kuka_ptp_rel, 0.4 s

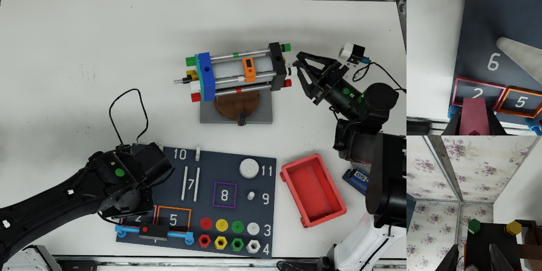R joints -9 111 43 72 -56 91, 445 -237 181, 68 73 5, 6 1 -100, 35. L joints -49 86 52 -57 1 -59, 149 125 59, 0 0 -100, 16 -99 0, 24. Camera -23 -23 990, 34 0 -94, 1 -100 1

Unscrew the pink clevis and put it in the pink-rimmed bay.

R: GRIP(35.2)
L: PTP_REL {A1 -0.41, A2 0.56, A3 -0.73, A4 1.42, A5 0.16, A6 -0.39}
L: GRIP(0.0)
